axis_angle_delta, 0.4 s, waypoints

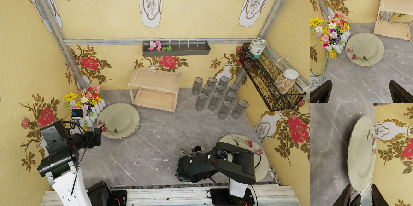R 137 -254 73, 41 -81 -42, 8 -42 90, 32. L 203 336 320, 79 -3 -61, -4 -100 1, 90. Camera -125 61 887, 64 0 -77, -2 -100 -1

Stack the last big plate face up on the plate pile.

right position: 1.4 -3.1 -3.8; rotation: 0.72 0.62 -0.32 0.4; gripper: 4.6
left rotation: -0.72 0.33 -0.61 0.1; gripper: 9.0
